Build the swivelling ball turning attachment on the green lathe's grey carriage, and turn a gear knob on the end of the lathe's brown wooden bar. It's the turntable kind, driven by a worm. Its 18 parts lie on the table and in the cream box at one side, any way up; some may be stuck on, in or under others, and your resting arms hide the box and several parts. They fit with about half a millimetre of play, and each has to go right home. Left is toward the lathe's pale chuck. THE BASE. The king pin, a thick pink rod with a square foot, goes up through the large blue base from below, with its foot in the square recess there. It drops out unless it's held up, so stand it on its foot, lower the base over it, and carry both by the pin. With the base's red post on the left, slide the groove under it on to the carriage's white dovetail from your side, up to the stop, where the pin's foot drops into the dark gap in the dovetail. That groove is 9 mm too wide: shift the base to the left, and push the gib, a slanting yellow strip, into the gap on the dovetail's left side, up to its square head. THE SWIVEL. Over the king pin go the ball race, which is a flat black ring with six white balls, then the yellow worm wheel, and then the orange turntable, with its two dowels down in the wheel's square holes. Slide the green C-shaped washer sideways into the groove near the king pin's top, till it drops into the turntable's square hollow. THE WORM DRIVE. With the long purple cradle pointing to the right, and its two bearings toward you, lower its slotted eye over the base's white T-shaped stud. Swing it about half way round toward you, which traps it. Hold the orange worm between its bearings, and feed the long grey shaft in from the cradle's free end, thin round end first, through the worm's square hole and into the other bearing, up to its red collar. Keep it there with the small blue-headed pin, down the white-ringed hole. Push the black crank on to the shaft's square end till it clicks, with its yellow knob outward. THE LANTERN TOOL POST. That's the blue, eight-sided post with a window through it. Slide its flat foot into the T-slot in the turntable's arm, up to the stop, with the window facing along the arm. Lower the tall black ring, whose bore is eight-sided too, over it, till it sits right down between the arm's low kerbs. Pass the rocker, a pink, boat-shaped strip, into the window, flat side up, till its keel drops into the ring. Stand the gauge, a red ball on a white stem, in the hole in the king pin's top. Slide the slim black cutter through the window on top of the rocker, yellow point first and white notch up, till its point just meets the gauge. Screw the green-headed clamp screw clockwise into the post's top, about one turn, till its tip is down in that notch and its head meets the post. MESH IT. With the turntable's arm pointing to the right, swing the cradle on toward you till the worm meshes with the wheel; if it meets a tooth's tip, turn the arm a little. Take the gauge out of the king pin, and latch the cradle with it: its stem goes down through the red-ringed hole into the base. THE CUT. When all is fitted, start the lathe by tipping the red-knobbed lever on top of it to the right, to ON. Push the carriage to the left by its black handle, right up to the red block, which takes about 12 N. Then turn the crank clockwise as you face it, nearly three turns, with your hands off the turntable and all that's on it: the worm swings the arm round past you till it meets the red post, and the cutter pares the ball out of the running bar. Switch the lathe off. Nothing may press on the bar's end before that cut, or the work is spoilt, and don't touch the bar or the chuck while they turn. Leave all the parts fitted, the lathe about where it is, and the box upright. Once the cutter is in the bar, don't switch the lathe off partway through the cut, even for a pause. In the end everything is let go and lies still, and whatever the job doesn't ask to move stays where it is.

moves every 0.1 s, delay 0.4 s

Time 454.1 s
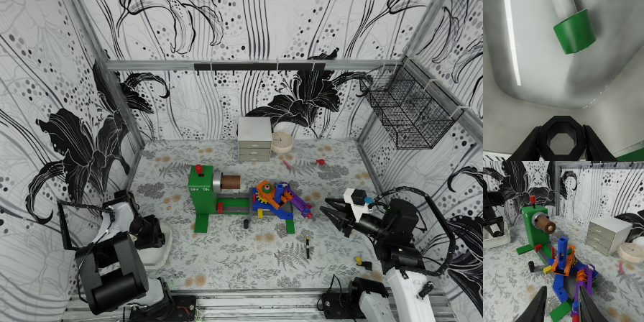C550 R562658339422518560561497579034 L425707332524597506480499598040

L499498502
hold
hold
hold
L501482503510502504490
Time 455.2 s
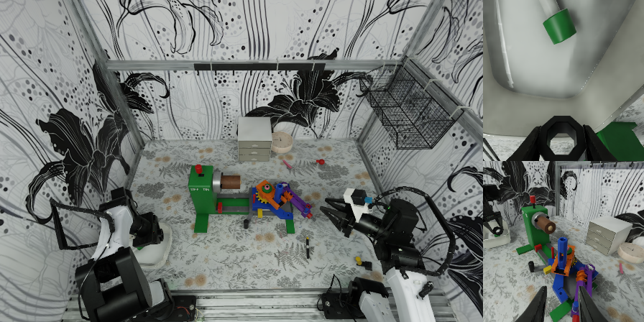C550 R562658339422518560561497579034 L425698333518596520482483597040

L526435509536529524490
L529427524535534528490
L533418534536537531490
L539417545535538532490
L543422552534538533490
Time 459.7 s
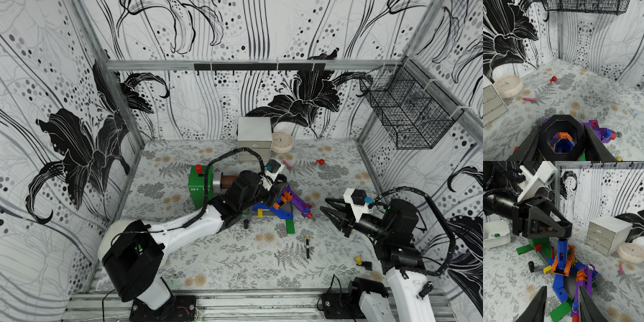C550 R562658339422518560561497579034 L532660362576525560562500422040

hold
L500504499
L501507499
L501509498501500501490
L502511498
L501508499
L501504501
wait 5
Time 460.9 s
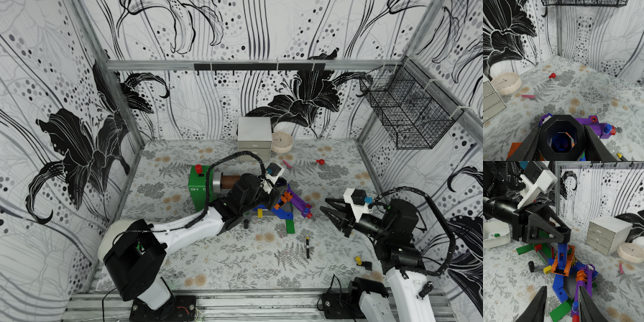C550 R562658339422518560561497579034 L533663361576527560562501421040

hold
hold
hold
L500503500
L500506500
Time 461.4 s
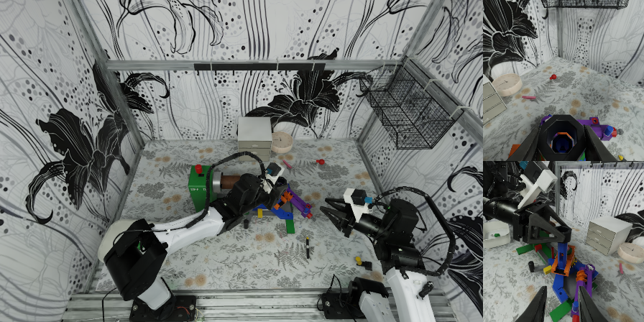C550 R562658339422518560561497579034 L533663362575526561562501422040

L500509500
L500509500
L500508500
L501507500
L501507500
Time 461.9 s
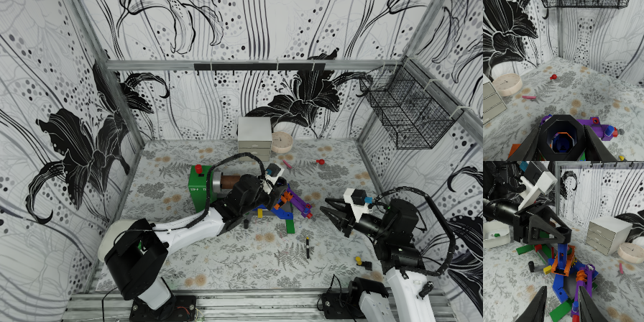C550 R562658339422518560561497579034 L533664362575525561562502422040

L501508500
L500508501
L500507501
L500507501
L500507500
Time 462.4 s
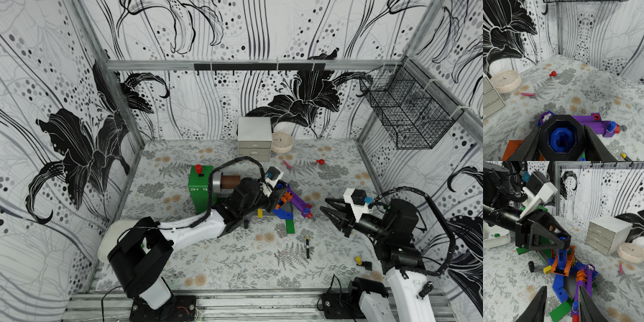C550 R562658339422518560561497579034 L533668362575526561562502422040

L500507500
L500507501
L500507501
L500508501
L500508500
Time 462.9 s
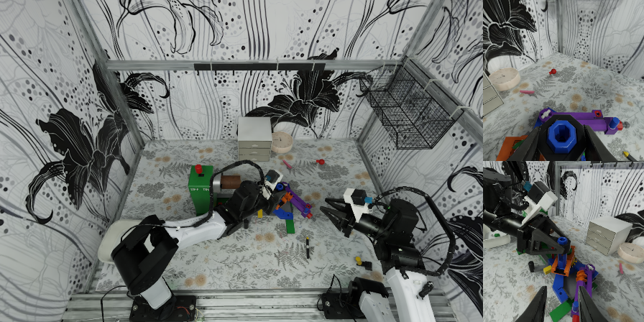C550 R562658339422518560561497579034 L533672362575526561562502422040

L500508500
L500508500
L500508501
L500509501
L500509501
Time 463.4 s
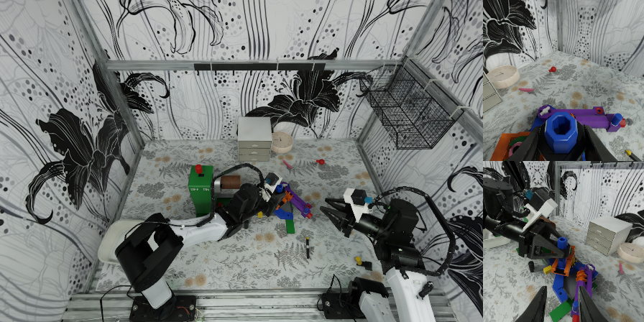C550 R562658339422518560561497579034 L533675362575526561562502422040

L500509500
L500508500
L500508500
L500508501
L500508500
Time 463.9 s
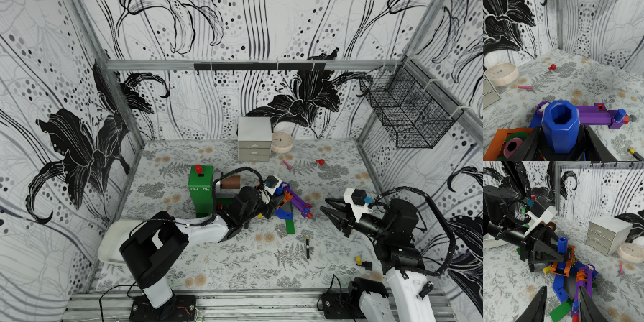C550 R562658339422518560561497579034 L533679362575526561562502422040

L500507500
L500506500
L500506501
L500507501
L500507501
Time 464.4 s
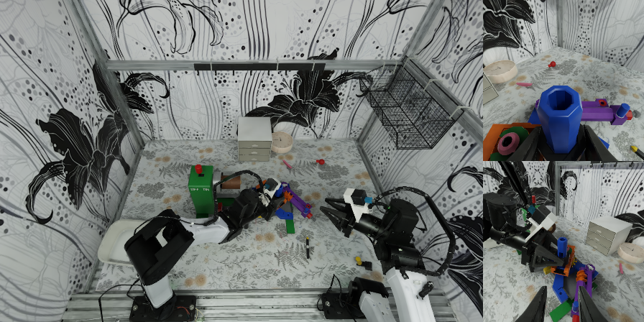C550 R562658339422518560561497579034 L533682362575526561562502422040

L500506500
L500504500
L499504500
L499504500
L499504500
